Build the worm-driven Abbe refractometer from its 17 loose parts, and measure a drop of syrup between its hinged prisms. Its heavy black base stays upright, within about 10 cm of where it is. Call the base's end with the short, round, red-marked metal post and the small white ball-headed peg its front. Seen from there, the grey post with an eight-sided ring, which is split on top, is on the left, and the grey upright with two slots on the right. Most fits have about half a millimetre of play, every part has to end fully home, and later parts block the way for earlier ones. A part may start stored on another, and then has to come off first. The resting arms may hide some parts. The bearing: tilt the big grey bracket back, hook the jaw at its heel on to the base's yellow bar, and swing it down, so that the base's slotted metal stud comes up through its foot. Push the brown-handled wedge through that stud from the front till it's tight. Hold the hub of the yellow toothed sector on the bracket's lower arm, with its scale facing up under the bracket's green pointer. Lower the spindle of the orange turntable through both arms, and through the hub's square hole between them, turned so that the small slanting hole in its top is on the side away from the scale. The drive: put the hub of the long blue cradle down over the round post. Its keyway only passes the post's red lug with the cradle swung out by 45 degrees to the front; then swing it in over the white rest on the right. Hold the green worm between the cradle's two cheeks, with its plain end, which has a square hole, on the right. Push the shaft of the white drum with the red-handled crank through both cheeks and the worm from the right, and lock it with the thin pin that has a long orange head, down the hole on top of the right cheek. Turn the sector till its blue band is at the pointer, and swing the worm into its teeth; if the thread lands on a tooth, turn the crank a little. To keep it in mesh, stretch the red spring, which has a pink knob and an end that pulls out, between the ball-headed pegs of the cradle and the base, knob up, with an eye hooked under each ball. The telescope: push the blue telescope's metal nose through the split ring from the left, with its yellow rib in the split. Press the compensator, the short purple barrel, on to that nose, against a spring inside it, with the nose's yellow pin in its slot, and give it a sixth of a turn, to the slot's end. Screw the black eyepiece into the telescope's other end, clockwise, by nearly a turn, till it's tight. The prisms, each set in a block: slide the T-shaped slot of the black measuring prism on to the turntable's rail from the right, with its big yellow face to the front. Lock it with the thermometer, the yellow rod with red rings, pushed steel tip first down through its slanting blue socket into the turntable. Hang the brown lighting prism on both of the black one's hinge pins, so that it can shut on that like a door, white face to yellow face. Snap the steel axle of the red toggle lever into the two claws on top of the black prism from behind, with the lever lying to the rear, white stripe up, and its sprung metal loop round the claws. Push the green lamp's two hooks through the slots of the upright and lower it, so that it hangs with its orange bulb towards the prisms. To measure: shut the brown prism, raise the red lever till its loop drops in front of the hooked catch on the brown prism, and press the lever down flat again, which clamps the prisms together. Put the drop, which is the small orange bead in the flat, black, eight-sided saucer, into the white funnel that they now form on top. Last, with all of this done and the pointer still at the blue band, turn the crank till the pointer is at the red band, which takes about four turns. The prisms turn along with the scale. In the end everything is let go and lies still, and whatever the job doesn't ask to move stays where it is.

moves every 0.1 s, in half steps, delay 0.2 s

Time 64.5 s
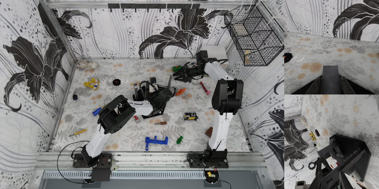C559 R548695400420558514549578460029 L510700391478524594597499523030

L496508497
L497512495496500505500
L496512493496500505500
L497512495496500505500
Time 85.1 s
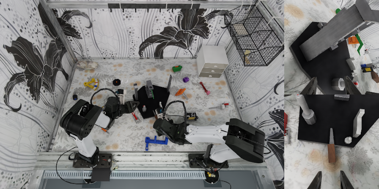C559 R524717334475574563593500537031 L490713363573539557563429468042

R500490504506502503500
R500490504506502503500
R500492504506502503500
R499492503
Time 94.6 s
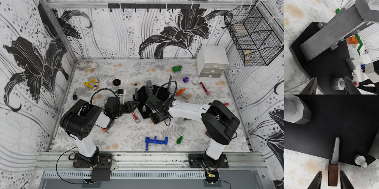C559 R520723341489597519588501547031 L490713363573539557563429468042

R509512495
R509512495
R509512495
R509510495
R505506497
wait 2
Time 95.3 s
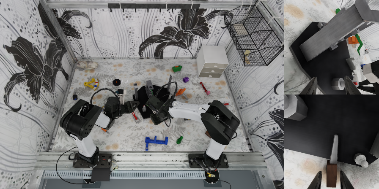C559 R521724340490598519589500546031 L490713363573539557563429468042

hold
R500500500500500500468
R502500499500500500468
R500500500500500500487
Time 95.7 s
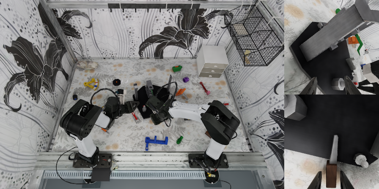C559 R521724340490598519589501546014 L490713363573539557563429468042

R500500500500500500487
R500500500500500500487
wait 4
R503472501
R504444500
R512402498501498502490
R512364498502494508490
R510338501508484519490 L483488486498500501500
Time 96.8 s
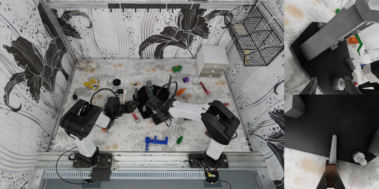C559 R523722340492598517589499546013 L490713363573539557563429468042

R511338499509474525490 L464476472
R510348493514460529490 L453444455488508495500
R504354491519450535490 L454428445477516492500
R487364489529442537490 L471420434466524489490
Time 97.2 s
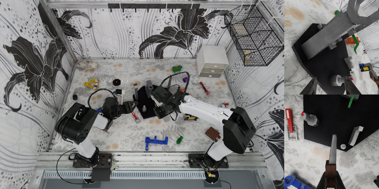C559 R524699342479595522584506554013 L485707361572537558562429468042

R471368488538438541490 L487428423457530487490
R440400485541440537490 L501440418453532485487
R414426485541446534490 L502450415451528486492
R406466487532460526490 L507458417454524486492
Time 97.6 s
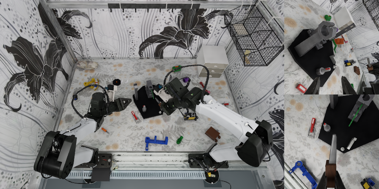C559 R524682342457586527567510574013 L481688354580534549553422467030

R408494486522474520490 L510456422458522486495
R422504495516486516490 L522464436465518485500
R431510499512494514490 L531472449468514488500
R446508502508500511490 L540488469474510489500
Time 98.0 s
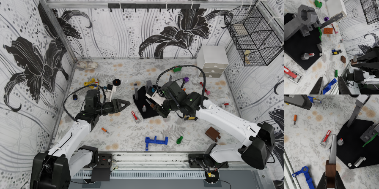C559 R511682338446580527551506586013 L481680344587534536545415473022

R455500504508502511490 L542492486482506492500
R463496507508504511490 L537494501490502494500
R466496505506504511490 L529496512494498497500
R475492504505504509490 L518496516496496497500
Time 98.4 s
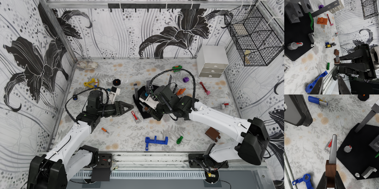C559 R505686337444579526549506587013 L487680339590534527540411479022

R480488504505504509490 L508496514496494497500
R487486505505504509490 L504496511
R489486504504504507490 L503498510
R488486502504504507490 L504500507
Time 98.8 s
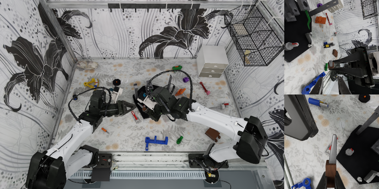C559 R504687337443578527550506587013 L489679339590533527539410480022

R488484502504502507490 L503500505
R488484502504502507490 L503502505
R490484503503502505490 L503502505
R489484501504502507490 L503502505
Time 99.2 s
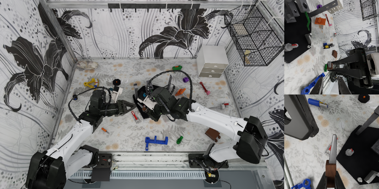C559 R504687338443578527550506586013 L489679340590533528539410480022

R489484501504502507490 L503502505
R489484501503502505490 L503502505
R489484501503502505490 L502502504
R489484501503502505490
R489484501503502505490
R489484501503502505490
R490484503503502505490
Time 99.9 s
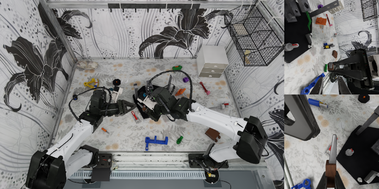C559 R503687337443578527550506586013 L490680340590534528539410482022

R491484505505502504490
R492486507505502504490
R494486506505500504490
R494486506
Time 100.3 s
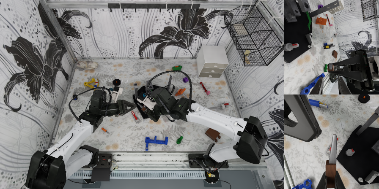C559 R503687337443577528551506586013 L490680340590534528539410482022

R496488505
R495488503
R496488505
R495488503
R497488504
R497488504
R496488502
R496488502
R496488505
R497488504
R496488502
R496488502
R497488504
R496488502
R496488502
R496488502
R497488504
R496488502
R496488502
R497488504
R497488504
R497490504
R496488502
R496490502
R496490502
R496490502
R496490502
R496490502
R496490502
R496490502
R496490502
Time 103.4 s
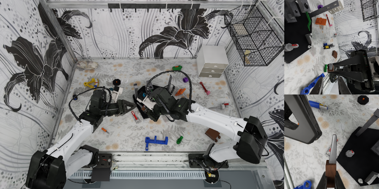C559 R502687338442577529551506586013 L490679340590533528539410482022

R498492501
R499494503
hold
hold
hold
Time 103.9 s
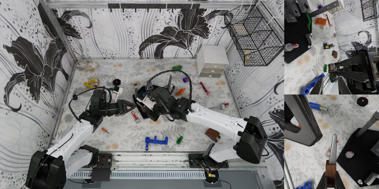C559 R502686338442576529551506586013 L490679340590533528539410482022

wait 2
L505502502503500501500
L512502505
L515504508
L516504509503500501500
L512500509
L507496508
L501496506
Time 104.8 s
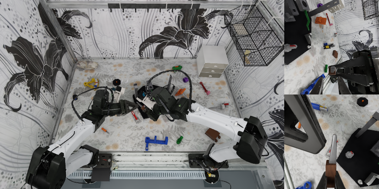C559 R502686338442576529551506586013 L492681341590534527540410481022

L500496504
hold
hold
L507502505
